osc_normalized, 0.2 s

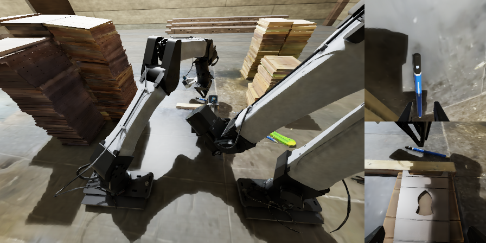R 253 -58 48, 87 -3 -49, -3 -100 1, 94. L 464 -55 38, 9 -18 -98, 92 -36 15, 25. Camera -97 18 418, 68 7 -73, 7 -100 -3

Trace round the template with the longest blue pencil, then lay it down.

[0.000, 0.000, 0.000, 0.000, 0.000, 0.000, -1.00, -0.013, -0.010, -0.031, 0.009, 0.012, 0.000, 0.48]
